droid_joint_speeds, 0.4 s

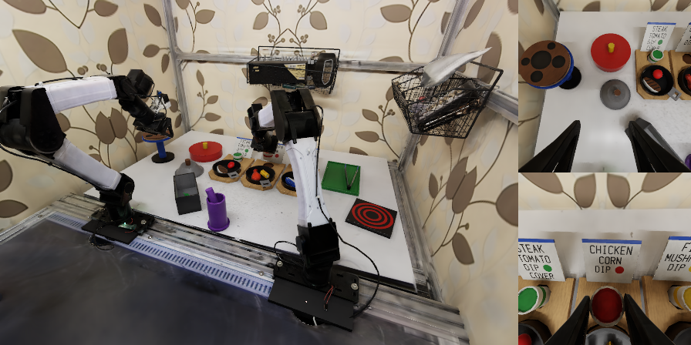R joints 37 126 96 -22 23 28, 486 -21 89, 69 3 -72, 2 -100 -2, 44. L joints 4 56 55 -51 2 4, 268 321 199, 59 2 -81, 1 -100 -1, 67. Camera -390 -300 533, 80 29 -52, 34 -94 0

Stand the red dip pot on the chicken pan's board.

[0.00, -0.01, 0.00, 0.01, 0.00, 0.01, 0.60, 0.02, 0.02, 0.00, -0.02, 0.01, 0.02, 0.27]
